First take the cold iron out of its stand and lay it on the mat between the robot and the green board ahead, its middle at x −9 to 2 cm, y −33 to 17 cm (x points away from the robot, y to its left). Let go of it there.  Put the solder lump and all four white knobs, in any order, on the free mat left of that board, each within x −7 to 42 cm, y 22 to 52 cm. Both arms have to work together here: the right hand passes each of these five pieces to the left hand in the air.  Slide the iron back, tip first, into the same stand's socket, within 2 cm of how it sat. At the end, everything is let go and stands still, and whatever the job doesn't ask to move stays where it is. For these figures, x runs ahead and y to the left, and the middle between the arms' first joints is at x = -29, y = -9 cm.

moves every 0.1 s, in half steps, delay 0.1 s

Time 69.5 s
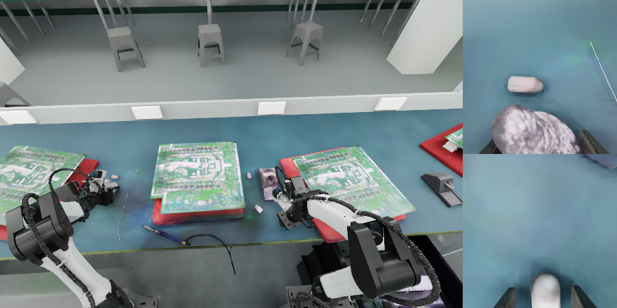C550 R560709330490598516588502548042 L374706370517552584598502479056

L505504498
hold
hold
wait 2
R499500502500500500493 L500498500500500500524
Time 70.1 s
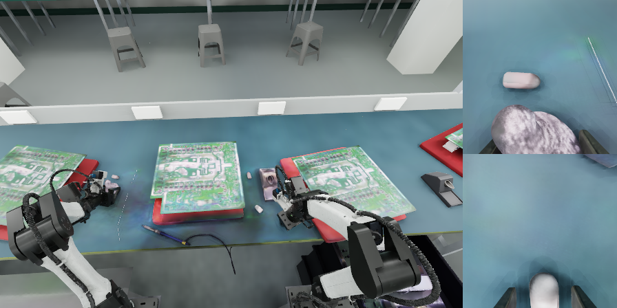C550 R560709330490598516588501548042 L375706369517553583598502479056

R497500503500500500493 L500500500500500500524
R497500503500500500461 L501490498500500500521
R499498504500500500465 L503486492
R502490501500500500482 L504464484
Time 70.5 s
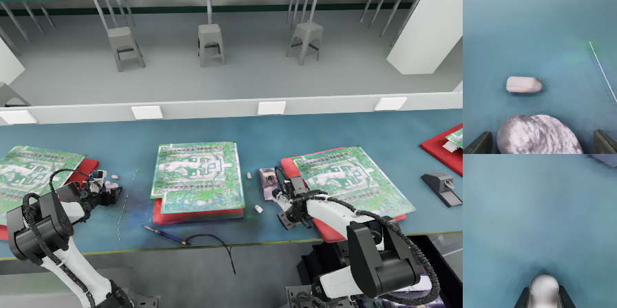C550 R559709330490598515588501548019 L374705370516551584598503479079

R503482497500500500482 L504438478
R509462488500500500482 L523416477495508496481
R514440479 L542408477492518497481
R514412478503500503490 L588422485489534496489
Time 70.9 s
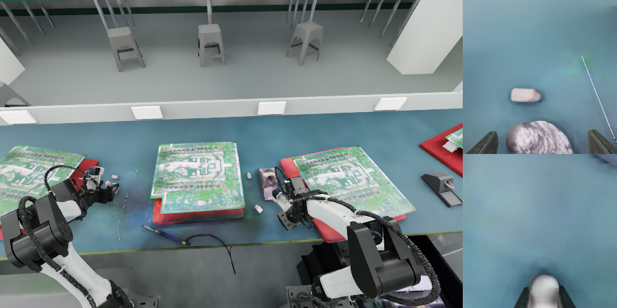C550 R560707328490598515588501548019 L375695369517550585597505478061

R509394480502502505490 L625432494486548497500
R480392503503508516490 L661436497488562498500
R451398518502512529490 L676434489488568498500
R405414538497520548490 L676430472490570498500
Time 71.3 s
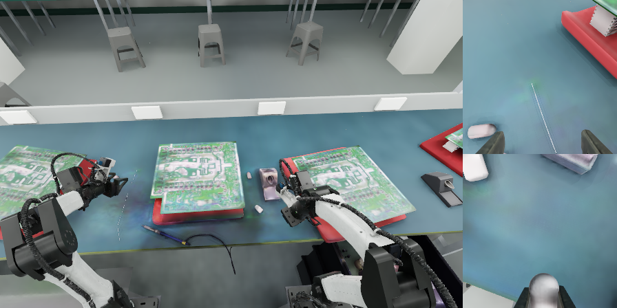C550 R559693330488597521589502545019 L396686371538553576588504452060

R368422552496524564490 L674426459490570498500
R337428558489524577490 L671422439491568497500
R326426558485524582490 L667418427491568495500
R315410558483522588490 L661414409492568493500
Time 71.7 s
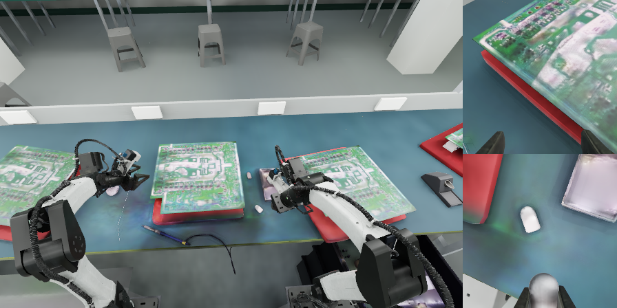C550 R540687337465592518590528534019 L423676368561555557566505425060

R311396559482520591490 L655410401492566493500
R307386545474514590490 L648408386493566491500
R307382532467508590490 L641404375493564489500
R310380514463500584490 L630412377491556488500
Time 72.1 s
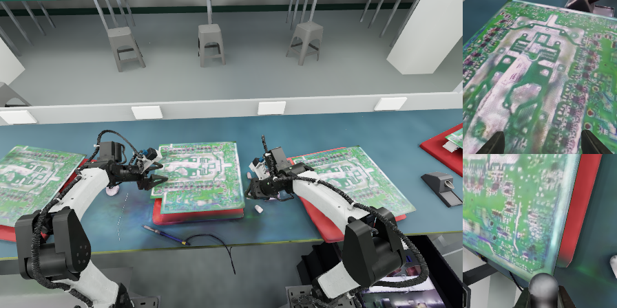C550 R513678343436575513576562519019 L447665357577553534537506407060

R316380502461494579490 L623418383491550488500
R337392496468490565490 L608438407491536490500
R357404495476490553490 L595454430490524492500
R394424498486492538490 L566466454490512492500
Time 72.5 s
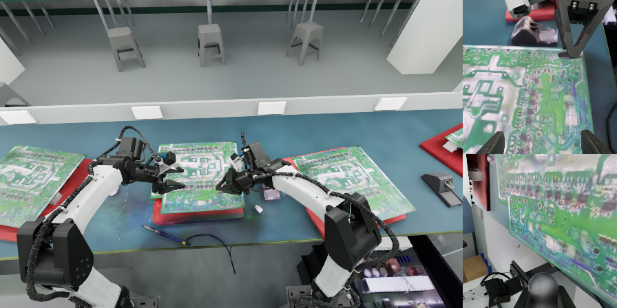C550 R487669342418557501557582505019 L466657345585551515514506401060

R423436502496494528490 L543474469489502494500
R455446507501496522490 L518478481493498495500
R471450509504496518490 L504482482492498497500
R480454510507494517490 L497488480492498499500
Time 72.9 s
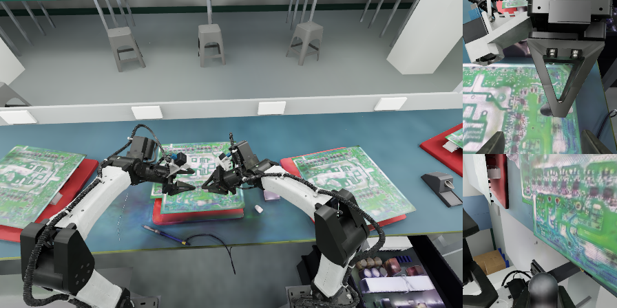C550 R480667341415552499552585501019 L472655344586549513513505401060

R482456508507492515490 L496492477492498499500
R483456507507492515490 L496492477492500499500
R483456507507492515490 L496492477492500499500
R486464503506494513490 L497492480492500499500
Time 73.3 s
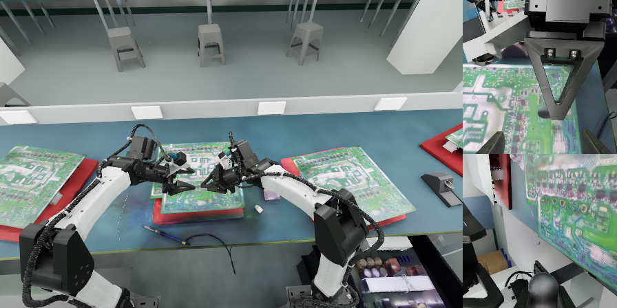C550 R478664342413550498549587502019 L472654344586549514513505401060

R491478501505496510490 L496496482492500499500
R496490501502498505490 L497500486492500499500
L499504491494500500500
L500504494
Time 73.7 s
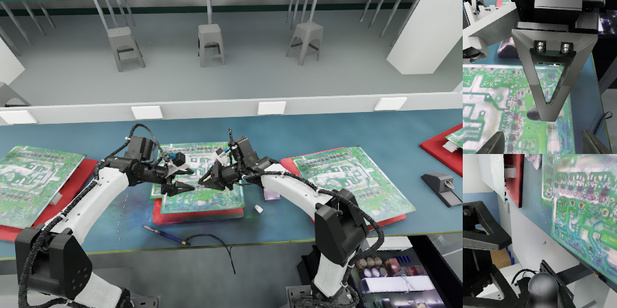C550 R477661342411546497545589505019 L472654342586550513513502401060

L501502496
hold
hold
hold
hold
hold
hold
R502504501
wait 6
L507508505497496501500
L514514509497492501500
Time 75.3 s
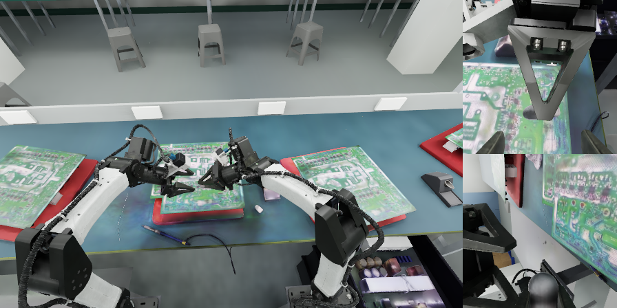C550 R477661342411545497545589505019 L472654341586550512514500401060

L523518513499492502500
L527514518504494501500
L523510523508494503500
L518508526509494503500
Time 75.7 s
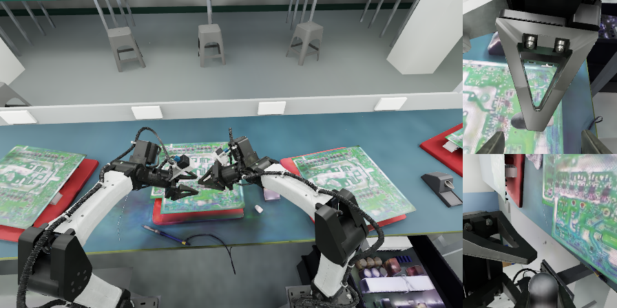C550 R477661342411545497545589505019 L476656340586549511515495401060

L516510527509492503500
L515512523509494503500
L516510521509496503500
L517508519509498503500
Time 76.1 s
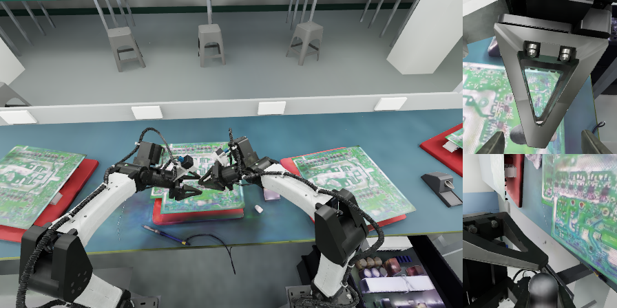C550 R477662342411546497545589505019 L478658340587549511516495401060

L512504519509498503500
L508506520509498503500
L503508520509496505500
L503508520509496505500
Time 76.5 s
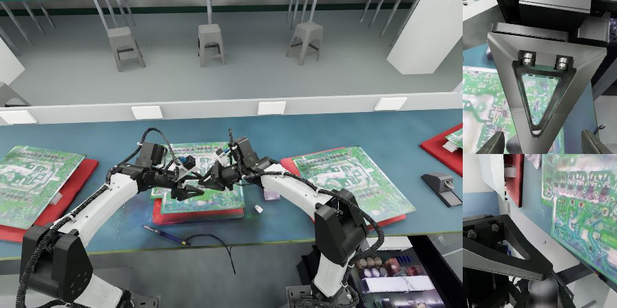C550 R477662342411546497546589505019 L479657340587548511515496401060

L503508520507496505500
L501508520507498505500
L502508518505498504500
L501508515
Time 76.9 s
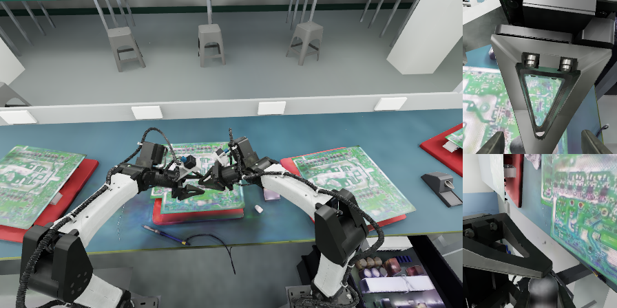C550 R477662342411546498546589505019 L479658341586549513516498401060

L502506511
L501506509
L502504505
L501498504
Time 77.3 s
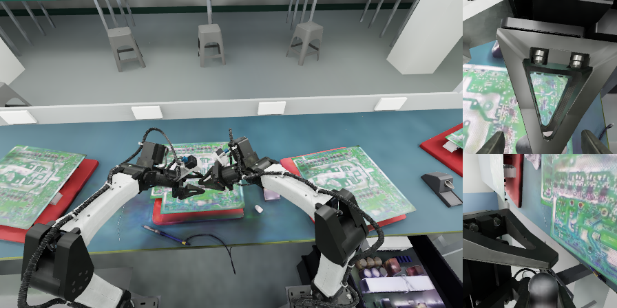C550 R477662342411546498546589505019 L479659342585550514517498401060

L501494503
L501492503
L501492503
L500494500
hold
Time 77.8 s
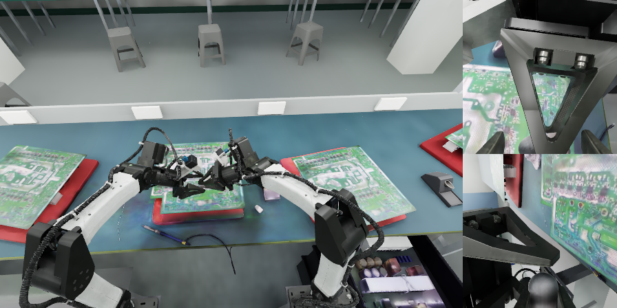C550 R477662342411546498546589505019 L480659343586550514517499401060

hold
hold
L501500498500500500460
L501500498500500500460
L501500498500500500460
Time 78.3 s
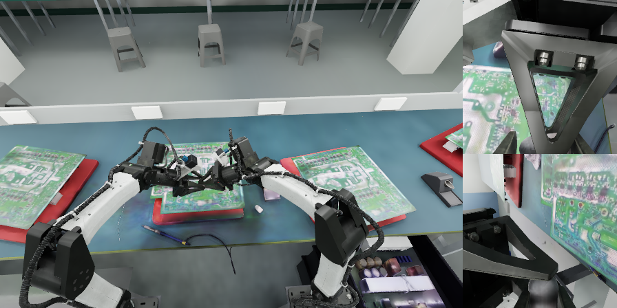C550 R477662343411546498546589505019 L480659343586550514516500401034

L500500500500500500466
L500500500500500500466
L500500500500500500466
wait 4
R501498498500498500520
R501500498500498500520
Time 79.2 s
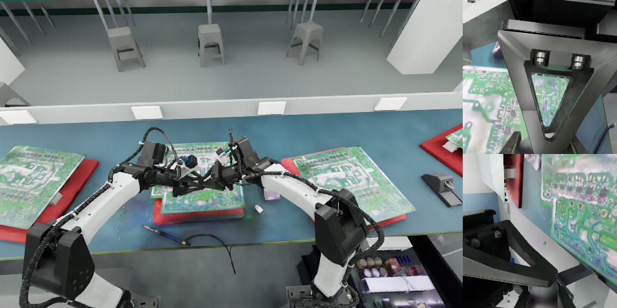C550 R477662343411546498546589505021 L480659343586550514516500401034

R501500498500498500517
hold
hold
hold
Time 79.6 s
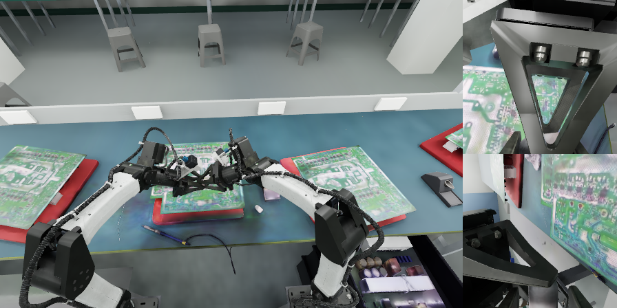C550 R477662343411546498546589505037 L480659343586550514516500401034

R509494499 L488500498
R517490500 L477500498
R543486499502500494500 L444504501498496499490
R564480500508502490500 L416508502498494499490
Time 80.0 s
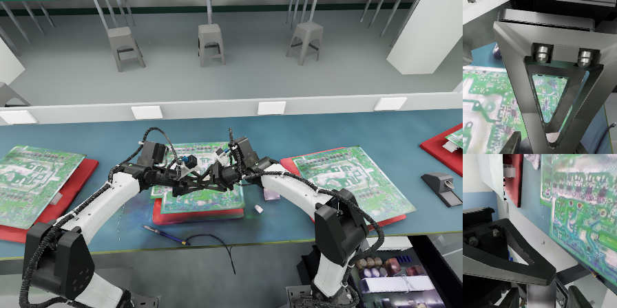C550 R478663343412547498547588506037 L478659343585550514517500401034

R600490500524504475507 L382518515497482501490
R622500497540504459507 L369526521496474501490
R646538491555500437500 L359542525495462502490
R660574488559498419500 L351556529491452501490
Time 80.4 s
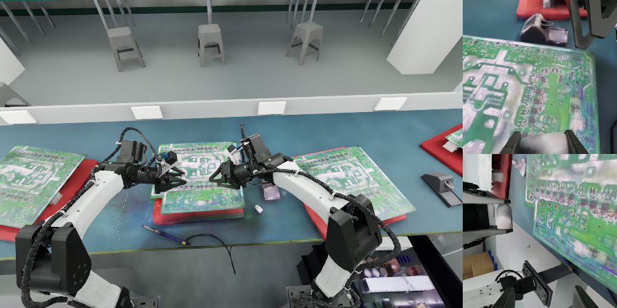C550 R493661344419558508558579519044 L457662351581552529533501406034

R670608483555494407500 L344562526492446504490
R676620479551488401500 L337552532498440506490
R669620478545484406500 L329550525500436506490
R663614478539480410500 L326548516500434506490
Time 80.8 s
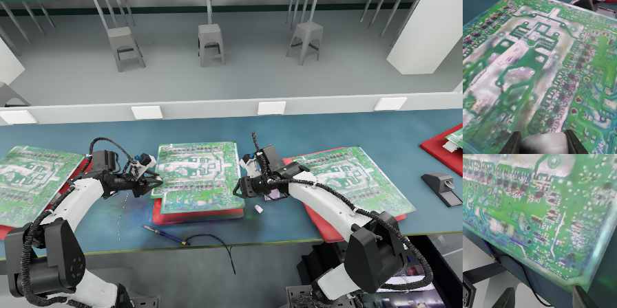C550 R517678340448582521582542539044 L431672356568554550560498420034

R633602484531482426500 L323546502502432507490
R605590493525486443500 L322540491502430507490
R564562511521492465500 L325538477502430507490
R535536521520496480500 L327534467504430508490
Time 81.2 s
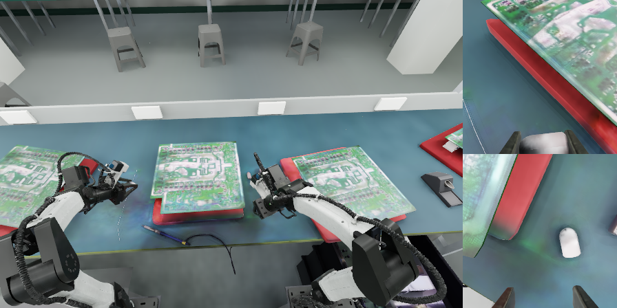C550 R534695334473593523586513550044 L403681355545558568585497447034

R517508530519500490500 L347540466506440506490
R511500527515502495500 L366550471506448506490
R510500519510504495500 L405562487506466506490
R512502513508506496500 L432582499503478503490
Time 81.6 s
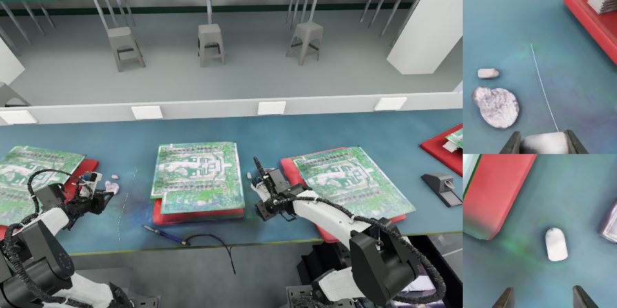C550 R535696337474592528585508553044 L381688351522557579596500473034

R513502511506506496500 L459576502501488503490
R514502509504506495500 L471558502501492503490
R511500510504506495500 L481528500502494505490
R508498507503504497500 L486516497503494503490
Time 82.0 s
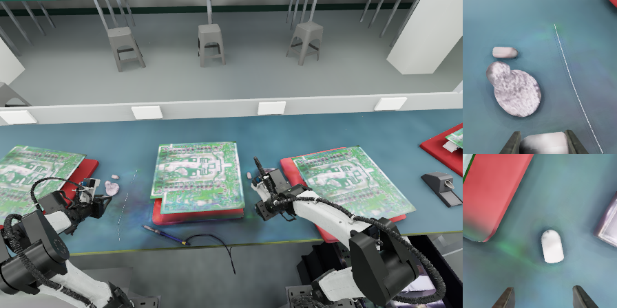C550 R536696338476592529585506552044 L377697353520557580597500476034

R505500504 L490512492499494502490
R502500501 L493516489
L494518487496494499490
L496518488496494499490
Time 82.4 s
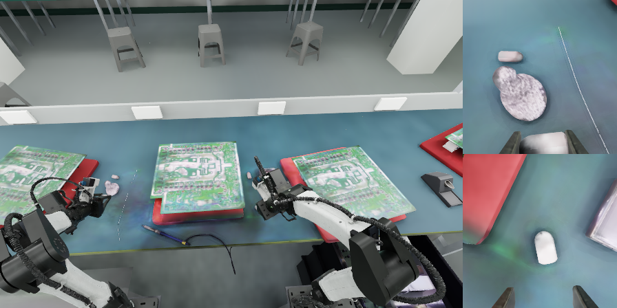C550 R537696338477592531586505551044 L377697353519556581597502476034

L496516488
L497512490
L498506495
hold
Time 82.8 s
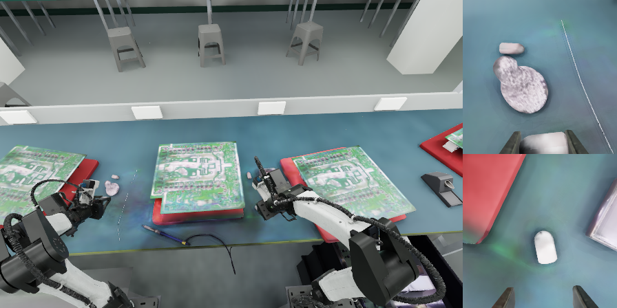C550 R537697338477592530586505551044 L376698352517557580598501478034

hold
hold
R494512511502504501500 L501508503
R493526521502506501500 L499516504502500501490
R488538528502506501500 L499522504
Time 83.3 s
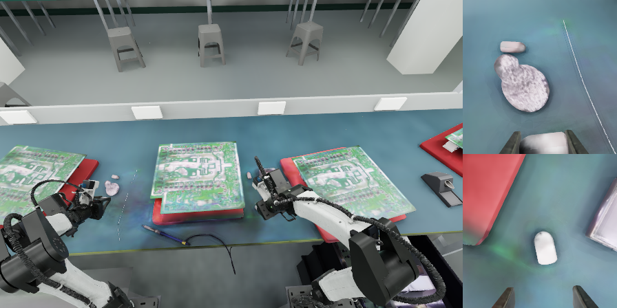C550 R536697339476592532587505550044 L376700352517557580598501479034

R488546528 L501522504
R487544523 L498516506
R488536521503504499500 L497510508
R489528517 L500508506
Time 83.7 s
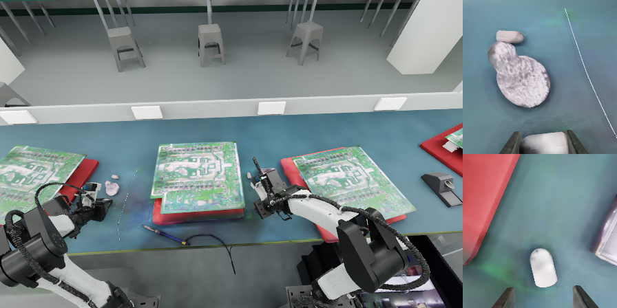C550 R535703342477592532588505548044 L376704352517557580598501479034

R491528514501502498500 L500506506
R492528510498498499500 L502508505
R491530507 L502508505
R492528505496496499500 L505510504500502500490
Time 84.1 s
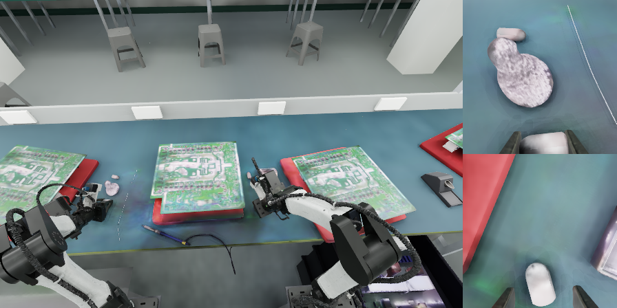C550 R534705344477592533588505546044 L375705352516557581598501479034

R490524503496496499500 L505506504
R493520502496496499500 L505504504
R493514502 L505500504
R494512500 L505500504
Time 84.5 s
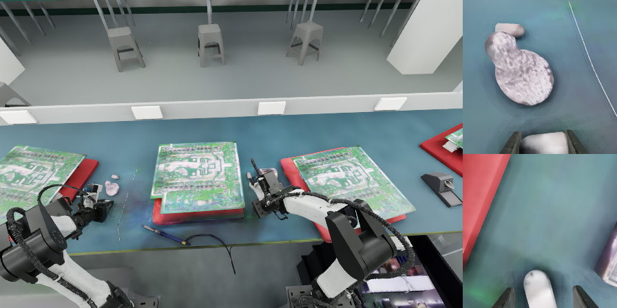C550 R534707344478592533588505546044 L375706352516557581598501479034

R494512500 L505498504
R494512500 L505498504
R494510500 L504500501
R494502500
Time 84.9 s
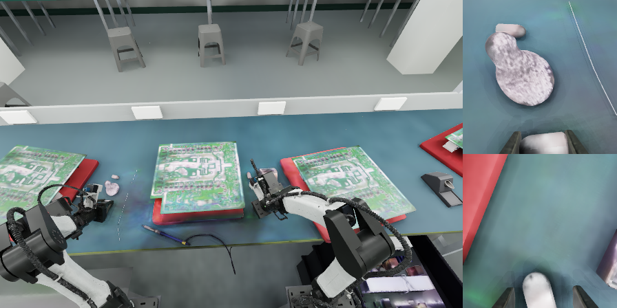C550 R534709344478592531589505546044 L375706352516557581598501479034

R493498502
R493496502
R495496502
R495496502
R495496502
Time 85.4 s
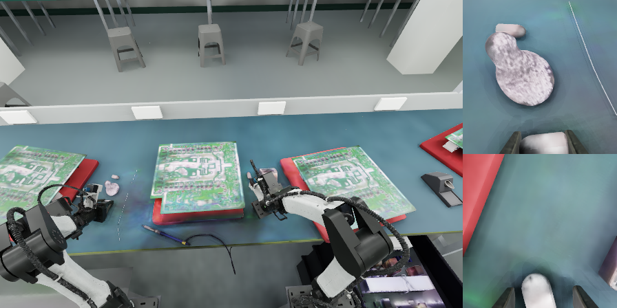C550 R534709344478592531588505547044 L375706352516557581598501479034

R495496502
R497496503
R497496503
R499496504
R499498504
R499498502
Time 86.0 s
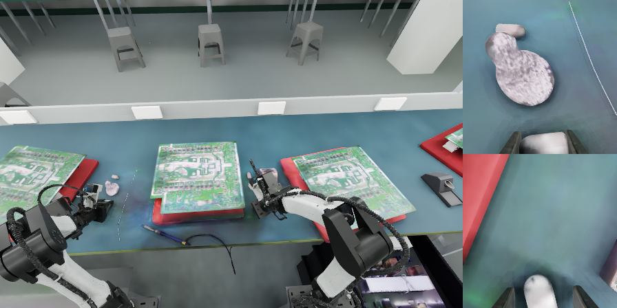C550 R534708345478592532588505547044 L375706352516557581598501479034

hold
hold
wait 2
R501502498500500500460 L502500501500500500524
R501502498500500500460 L502500501500500500524
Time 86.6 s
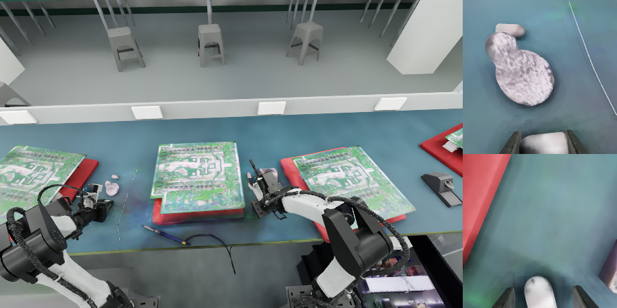C550 R534708345478592532588505547022 L375706352516557581598501479035

R501502498500500500478 L499498502500500500522
R501500498500500500480 L500498500
R501500498500500500480
R501502498500500500480
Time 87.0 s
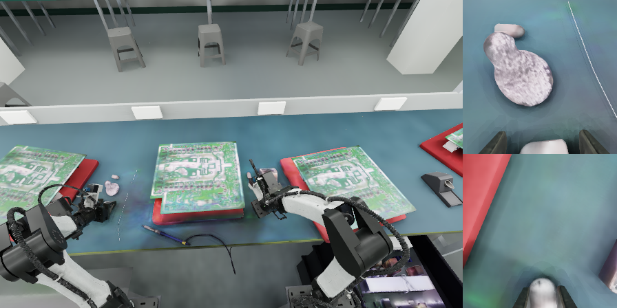C550 R534708345478592532588505547021 L376706352517557581598501479057

hold
R502494494 L499490497
R505488491 L498482495
R511468483 L502462490500502500500
R517450472 L504440484500504500500
R517422464 L528416493500516500500
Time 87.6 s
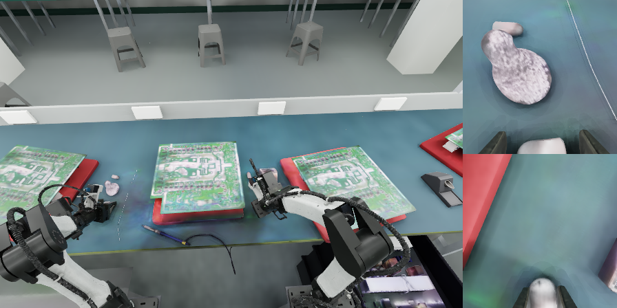C550 R534706344478592533588505547021 L377705351517558580598500479057

R519406460497500501490 L551400506502526501500
R496392469491506512490 L587400523504542501500
R475384480490510522490 L624404534503556499500
R441378492483516541490 L652410532501566498500
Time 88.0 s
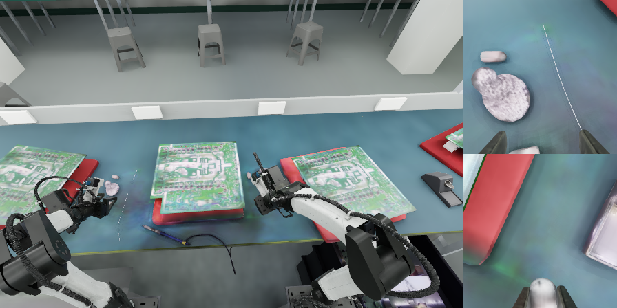C550 R533690344473590535588508547021 L386694354529558576593501464057

R417378493476520553490 L659410524501568496500
R394380493468522569490 L660404505504568495500
R377388494459522577490 L660400492504566495500
R366418488445518582490 L659394477505564493500
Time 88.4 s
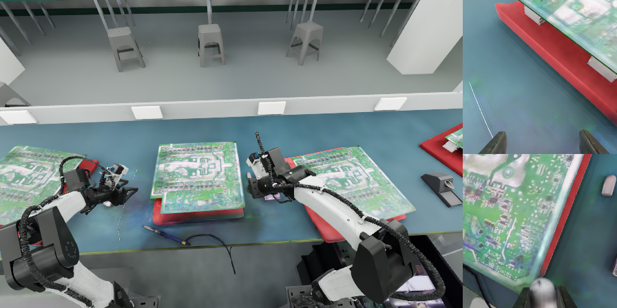C550 R517670347449579534584538539020 L411684359554558561575501434057

R357434484436512588490 L659392466505564493500
R353450483437506586490 L654390450503564491500
R348450485442502583490 L650388439504562489500
R359452489457498567490 L644386425504560489500
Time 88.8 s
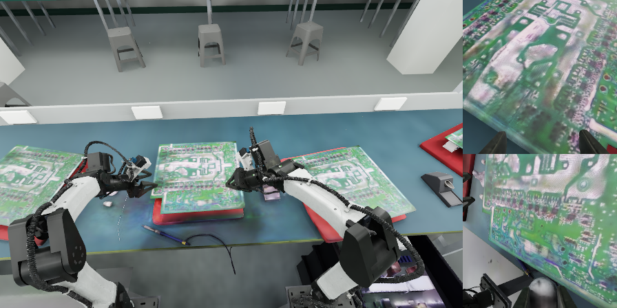C550 R496667344424563516565574516020 L435673357572556541549501413057

R374458490468498554490 L640384413503560486500
R408462494481498536490 L634392412503552486500
R434462501491500524490 L625402418503544486500
R461462507496502516490 L607426433500530489500
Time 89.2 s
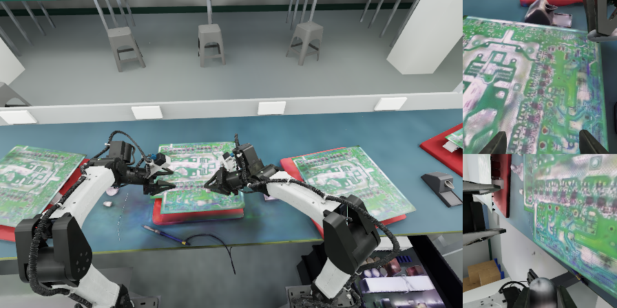C550 R480666342414550507550586505020 L458662347582553519522502402057

R478466509500502513490 L592438452502520490500
R487474506501500509490 L563450474501508492500
R490482505502500507490 L543456488501502492500
R490482503502500507490 L520460497503498492500
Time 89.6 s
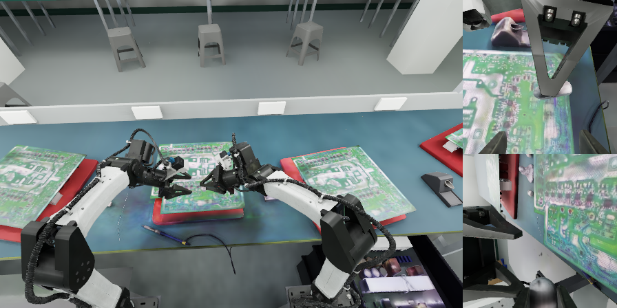C550 R478664342413548508548587504020 L470659341585552510512499401057

R490482503502500507490 L507462498504496495500
R492484504502498507490 L501464496506498496500
R493488502 L500464494506498496500
R496494501 L501466492506500496500
